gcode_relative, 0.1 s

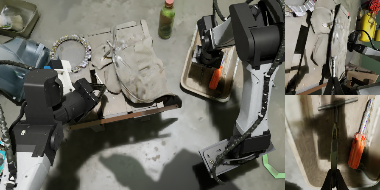R 325 -346 97, 5 -10 -99, -64 -77 5, 8. L 279 41 406, 33 -70 -64, 8 -65 75, 5. Camera 61 18 1054, 24 -10 -97, -38 -92 0

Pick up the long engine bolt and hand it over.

T1 G91 G1 X-0.6 Y0.4 Z-11.7 A0.0 B0.0 C0.0 S3.8
T2 G91 G1 X0.1 Y-10.3 Z0.4 A-1.2 B1.0 C-0.8 S0.0
